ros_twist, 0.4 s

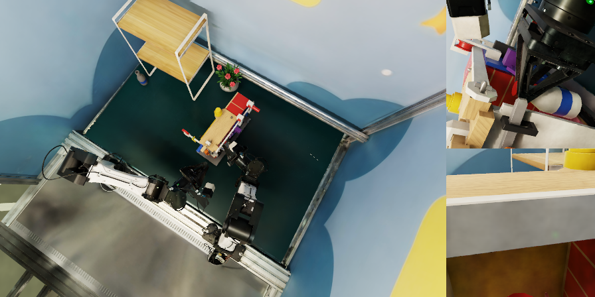R 368 -79 137, 26 96 -4, 97 -26 -1, 20. L 233 -67 181, 95 -23 -21, -29 -40 -87, 17. Camera 183 -180 1007, 18 11 -98, 53 -84 1

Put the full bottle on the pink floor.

right_twist: {linear: {x: -0.003, y: 0.033, z: -0.003}, angular: {x: 0.01, y: 0.00, z: 0.03}}
right_gripper: {position: 0.000}
left_twist: {linear: {x: 0.000, y: 0.000, z: 0.000}, angular: {x: 0.00, y: 0.00, z: 0.00}}
left_gripper: {position: 0.017}
